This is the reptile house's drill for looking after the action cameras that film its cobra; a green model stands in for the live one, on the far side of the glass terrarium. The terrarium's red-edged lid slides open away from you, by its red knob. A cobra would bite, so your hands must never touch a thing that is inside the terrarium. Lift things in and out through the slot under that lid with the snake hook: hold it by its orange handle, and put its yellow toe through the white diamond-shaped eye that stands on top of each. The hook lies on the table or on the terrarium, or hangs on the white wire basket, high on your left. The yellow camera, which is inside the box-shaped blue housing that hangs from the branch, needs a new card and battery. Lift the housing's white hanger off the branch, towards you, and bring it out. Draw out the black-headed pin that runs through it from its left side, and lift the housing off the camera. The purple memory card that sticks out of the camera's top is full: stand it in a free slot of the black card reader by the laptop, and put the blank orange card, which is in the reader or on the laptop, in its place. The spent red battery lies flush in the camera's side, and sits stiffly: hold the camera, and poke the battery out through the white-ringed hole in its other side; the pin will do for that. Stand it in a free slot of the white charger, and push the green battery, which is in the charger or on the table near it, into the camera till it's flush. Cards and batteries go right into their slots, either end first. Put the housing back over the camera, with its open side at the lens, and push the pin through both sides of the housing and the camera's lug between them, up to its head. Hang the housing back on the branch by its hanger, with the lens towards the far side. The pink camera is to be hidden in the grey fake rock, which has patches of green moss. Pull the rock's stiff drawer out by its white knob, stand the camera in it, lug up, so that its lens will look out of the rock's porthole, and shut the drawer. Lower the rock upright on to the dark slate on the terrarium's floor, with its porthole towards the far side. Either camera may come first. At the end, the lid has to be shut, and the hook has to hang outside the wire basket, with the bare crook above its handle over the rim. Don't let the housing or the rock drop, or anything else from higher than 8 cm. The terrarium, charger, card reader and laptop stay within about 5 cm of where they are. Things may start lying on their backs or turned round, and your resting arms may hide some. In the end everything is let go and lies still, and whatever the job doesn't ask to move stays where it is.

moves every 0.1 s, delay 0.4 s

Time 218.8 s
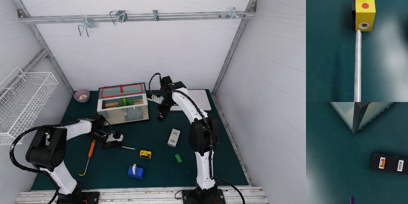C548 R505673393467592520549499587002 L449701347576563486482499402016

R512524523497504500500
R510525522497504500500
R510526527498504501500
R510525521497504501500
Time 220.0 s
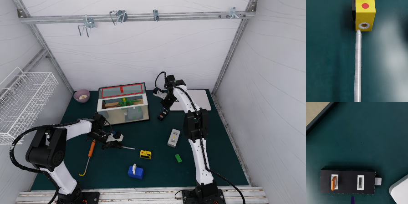C548 R512688413470593521558501581002 L449701347576563486482499402016

R503520501
R503520501
R503516501
R503512501
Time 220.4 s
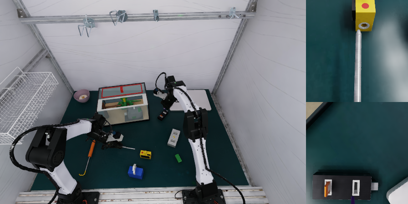C548 R512690415469593522559500581002 L449701347576563486482499402016

R503510501
R503509500
R503509500
R503509499
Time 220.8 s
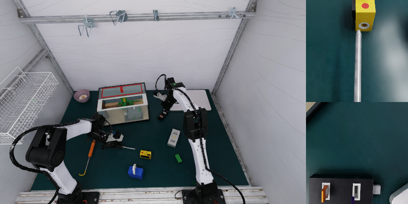C548 R512693415469593522559500581002 L449701347576563486482499402016

R504509499
R504509499
R503509499
R503509499
R503509499
R503509499
R503509499
R503509499
R503508499
R502507499
R500504499
R499504499
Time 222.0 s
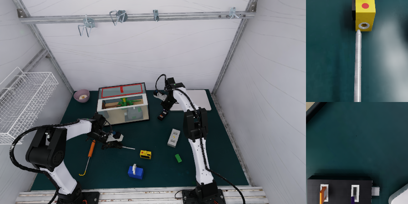C548 R512694416469593522559500581002 L449701347576563486482499402016

R499504499
R499503499
R499503499
R499504499
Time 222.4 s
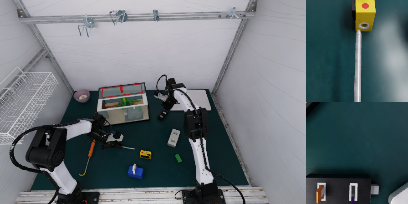C548 R513695416469593522559501580002 L449701347576563486482499402016

R499504499
R499503499
R499504499
R499504499
R499507500499500500500
R499510500
R500513500
R500515500
R500514500
R500514501
R500512500
R500508501
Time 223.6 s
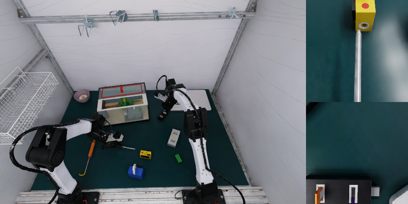C548 R513696416469593522559501580002 L449701347576563486482499402016

R500506501
R500505501
R500505500
R500505500
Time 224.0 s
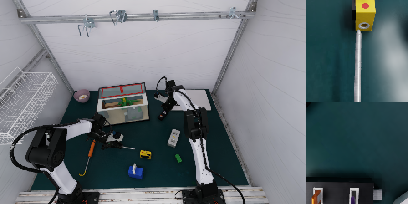C548 R513699416469593521559501580002 L449701347576563486482499402016

R500505500
R500505500
R500505500
R500505500
R500505500
R500505499
R500505500
R500503500
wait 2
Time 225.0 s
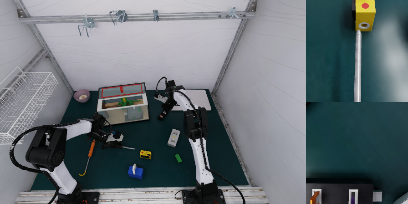C548 R513699416469593521559501580002 L449701347576563486482499402016

hold
hold
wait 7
R500502500
R500505500
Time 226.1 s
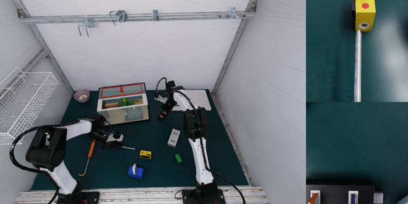C548 R513700416469593521559502580002 L449701347576563486482499402016

R500506500
R500507500501501500500
R500508500
R500506500
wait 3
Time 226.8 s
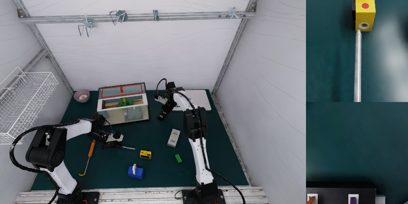C548 R513702416469593521560502580002 L449701347576563486482499402016

hold
R501499499500500499514
R501499499500500499514
R501499499500500499510
R500496501
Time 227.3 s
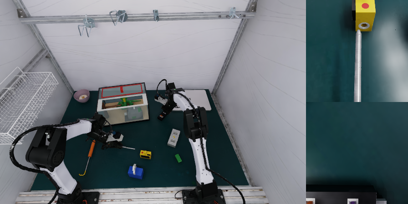C548 R513704416468592521560502580002 L449701347576563486482499402016

R500495502
R500494503
R501481501
R503468500
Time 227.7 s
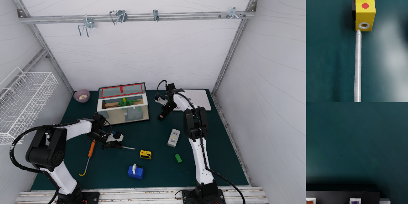C548 R513705415468593520560503580015 L449701347576563486482499402016

R504454498
R504441498
R501438483505499504500
R499437467506497508500
R495444455507496512540
R489446461512495516540
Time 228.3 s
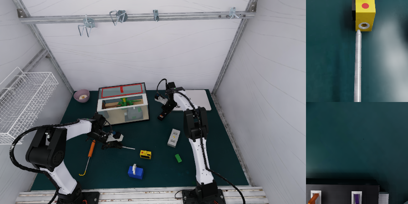C548 R514702415469593519560504580015 L449701347576563486482499402016

R485454467515494518529
R487465483513495514509
R486470485514494515505
R486471482514494516500
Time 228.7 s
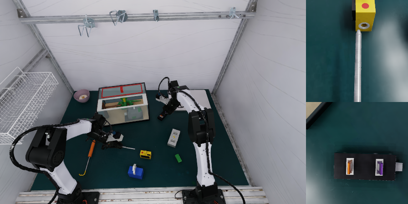C548 R514690403464591518559507581044 L449701347576563486482499402016

R488474478512494514500
R486469478514493515500
R484468478516493516500
R484475469515491517500
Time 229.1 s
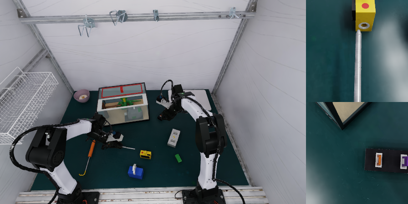C548 R512686392452585522555509583063 L449701347576563486482499402016

R483477466515490518500
R482477469516490518500
R481480469516489518500
R481481469516489518500
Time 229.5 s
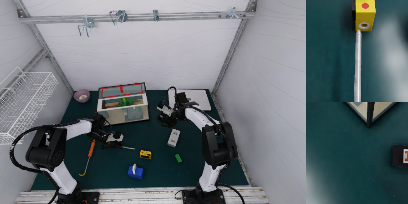C548 R511685382443579524551511585063 L449701347576563486482499402016

R481483469516489518500
R484480482514491514500
R483483482514491514500
R483486479514490514500
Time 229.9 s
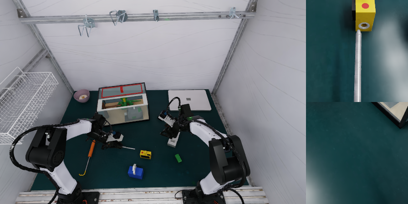C548 R509686366430567524543513589063 L449701347576563486482499402016

R484494467513489515500
R485488478512491513500
R485488482513491513500
R485489485514491513500
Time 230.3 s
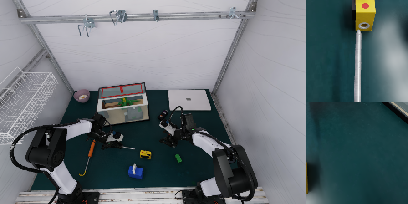C548 R506688356421557524536511593063 L449701347576563486482499402016

R486495480513491512500
R487494483512491511500
R488487494512493510500
R490487499511494509500
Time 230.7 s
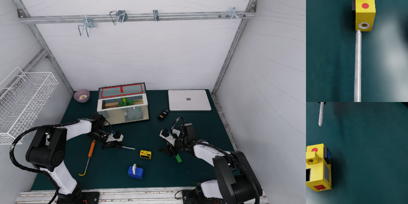C548 R504692347416549521529510595063 L449701347576563486482499402016

R491491498509495507500
R492494496508495506500
R492494496507495506500
R492493498507496505500
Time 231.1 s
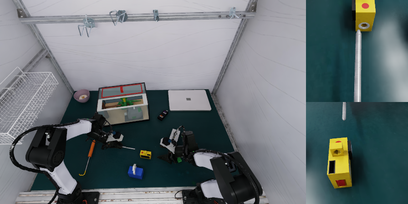C548 R503696338411541518522507597063 L449701347576563486482499402016

R492493499507496505500
R492493499507496505500
R493494499506496505500
R494492500506496504500
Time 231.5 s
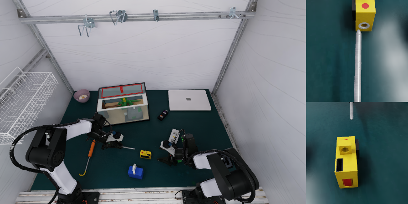C548 R502699336409538517520505598063 L449701347576563486482499402016

R494489502506497504500
R494488503505497504500
R495489503504497503500
R495490502503497503500
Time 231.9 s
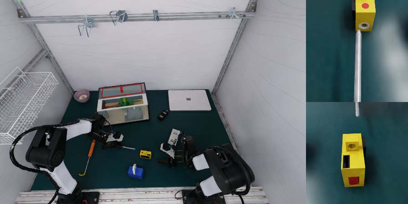C548 R501701334408536516518504598063 L449701347576563486482499402016

R495491502503498502500
R495491503503498502500
R496491503504498502500
R496491503504498502500
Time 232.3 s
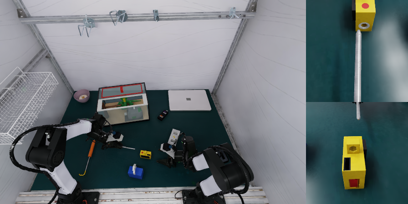C548 R501700334407534516518503598063 L449701347576563486482499402016

R496491503504498502500
R496491503504498502500
R496491503504498502500
R496491503504498502500
R496492503503498502500
R496492503503498502500
R497493504503499501500
R498493504503499501500
R498494505503499501500
R498494505
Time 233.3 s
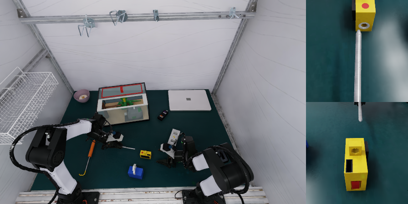C548 R501699334407534515517502599063 L449701347576563486482499402016

R498494505
R498494505
R498495505
R498495505
R498495505
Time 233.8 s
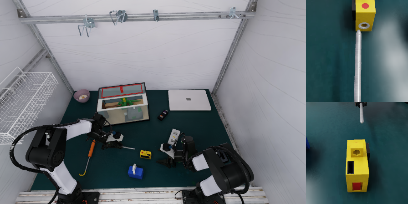C548 R500699334407533514516502599063 L449701347576563486482499402016

R498495505
R498495505
R499495504
R499497502
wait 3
R491502502
R482506504
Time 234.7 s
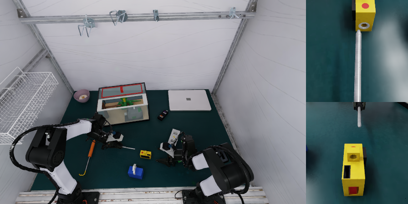C548 R500698335406532515516501599063 L449701347576563486482499402016

R477509506
R479509511500503500500
R487503513501505500500
R489501514501505501500
R491502512501505500500
R491505509500505500500
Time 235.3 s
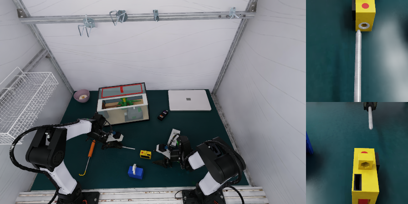C548 R495700333406532510511501599063 L449701347576563486482499402016

R494505507499505499500
R495504508499505499500
R495505508499504499500
R494506508499504499500
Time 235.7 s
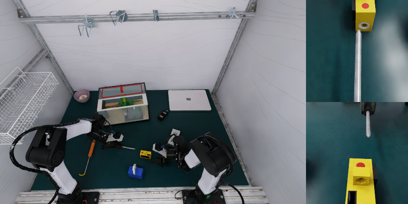C548 R490701335406531510511500599063 L449701347576563486482499402016

R494508506498504499500
R495506506499504499500
R498505506499504499500
R500503506499504499500
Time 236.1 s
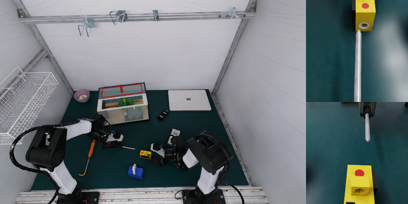C548 R488701336406531511511499599063 L449701347576563486482499402016

R501504505499504499500
R502504505499504499500
R502504505499504499500
R502505504498503499500
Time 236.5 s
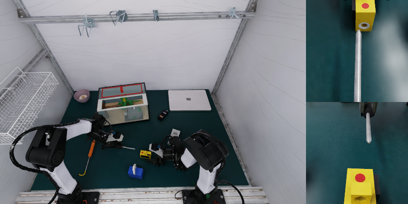C548 R486702336406531511511499599063 L449701347576563486482499402016

R502505504498503499500
R502505504498503499500
R502505503498503499500
R502505503498503499500
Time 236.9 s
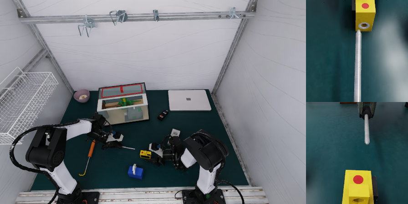C548 R486702336406531512512499599063 L449701347576563486482499402016

R502505503498503499500
R502505503498503499500
R502505503498503499500
R502505503498503499500
R503506505498504498500
R504508506497506497500
R503507505497505497500
R503507504497504498500
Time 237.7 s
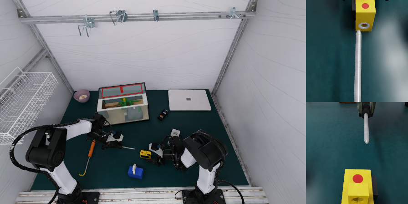C548 R486702337406531512512499599063 L449701347576563486482499402016

R502504501498502499500
R501502500499500499500
hold
hold
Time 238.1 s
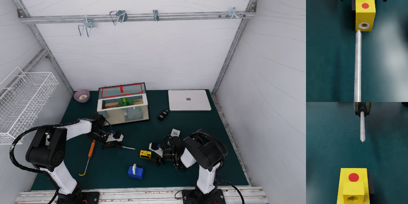C548 R486702337406531513514499599063 L449701347576563486482499402016

R501502499
R501502499
hold
hold
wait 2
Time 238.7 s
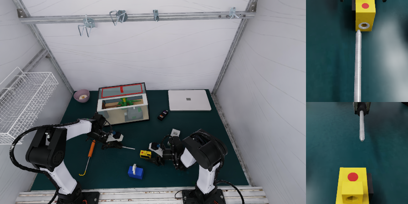C548 R486703338406532514514500599063 L449701347576563486482499402016

R501500500500501500460
R501500500500501500460
R501500500500500500460
R501500500501500500474
R501500500500500500474
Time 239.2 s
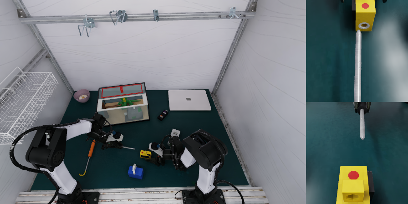C548 R486703337406532513514501599054 L449701347576563486482499402016

R500500500500500500474
L498510496500498499490
L497519493500497498490
L497519493500497498490
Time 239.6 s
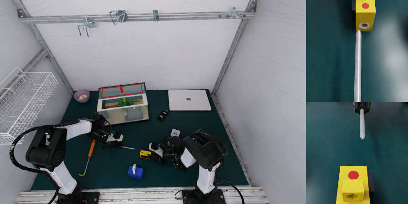C548 R486703337406532513514501599026 L449701347576563486482499402016

L500517496501497498490
L503514500502497497490
L503514499500498497490
L507509499500498497490
L510505501
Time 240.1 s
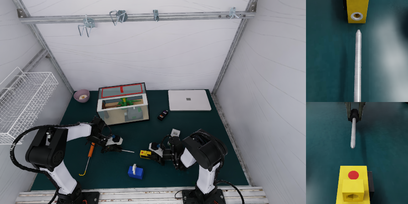C548 R486703337406532513514501599026 L448706344576563486484498401016

L512502499
L513500499
L513499499
L513498499
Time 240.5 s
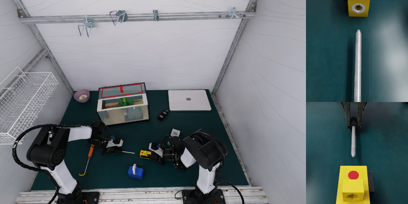C548 R486703337406532513514501599026 L448710344577563488486499401016

L511498499
L508498499
L505497500
L503497500
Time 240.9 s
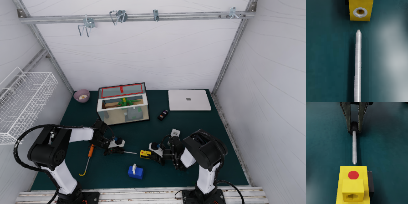C548 R486703337406532513514501599026 L451710344577563489486499401016

L503497499
L503497499
L503497499
L503497499
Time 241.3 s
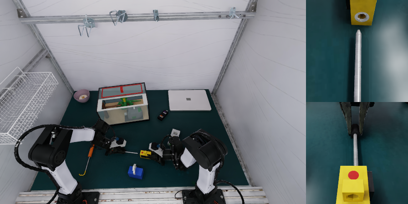C548 R486703337406532513514501599026 L452711344577562489487499401016

L503497499
L503497499
L503497499
L502497500
L501497501
L501497501
L501497501
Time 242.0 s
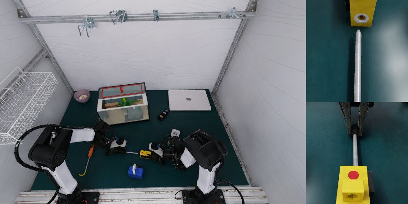C548 R486703337406532513514501599026 L453711343578562489487499401016

L501497501
L501497500
L501497501
L501498501
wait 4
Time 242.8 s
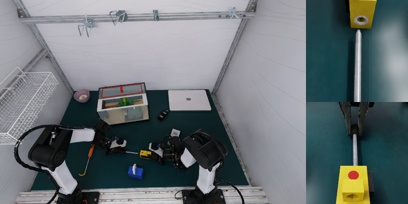C548 R486703337406532513514501599026 L453710343578561489487499401016

hold
L502499499500501500490
L503499499
L503499499
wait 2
L500499502
L500499502
L500499502
L500499502
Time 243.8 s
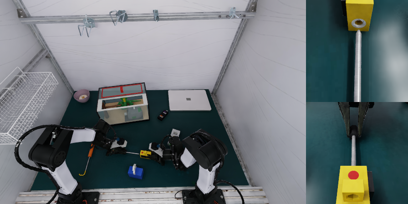C548 R486703337406532513514501599026 L454710343578561488486499401016

L500499502
L500499502
L500499502
L500499502
L500499502
L500499501
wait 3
L503499500
L506499499
L509500499
L510500499500501500490
L507501499
L507502500
L508502500
L508502500
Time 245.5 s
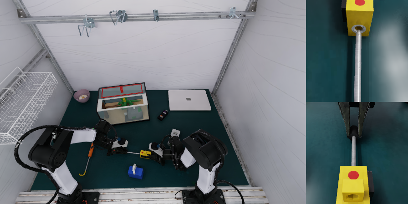C548 R486703337406532513514501599026 L456710342578561488486499401016

L508502500
L507502500
L507502500503502500490
L507502500503502500490
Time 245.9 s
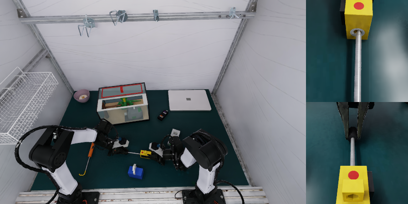C548 R486703338406532514515501599026 L457709342578561487486497401016

L507502500503502500490
L507502500503502500490
L507502500503502500490
L507501499503502499490
L503500500
hold
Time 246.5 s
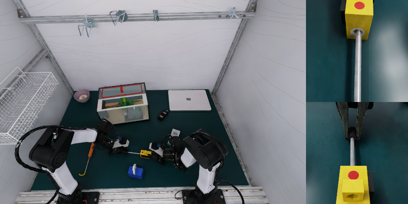C548 R486703338406532514515501599026 L457710342578561487487496401016

R501500501
hold
hold
L503500499
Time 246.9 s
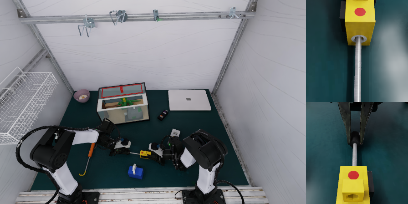C548 R486703337406532513514501599026 L459710342577562487484499401016

L509500497
L512500496
L514500497
L510499498
L510499498
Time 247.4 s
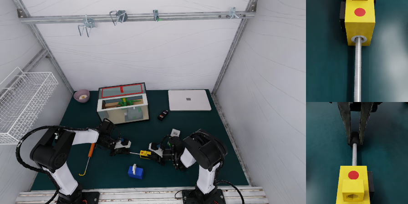C548 R486703337406532513514501599026 L459710342578562488485499401016

L509500498
L510500498
L510500498
L510500498
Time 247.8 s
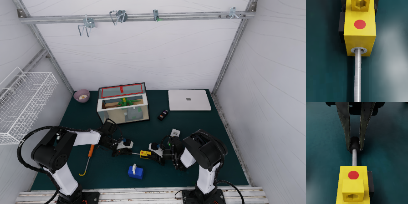C548 R486703337406532513514501599026 L463710341578561488485499401016

L510500498
L507500499
L504500499
L502501500
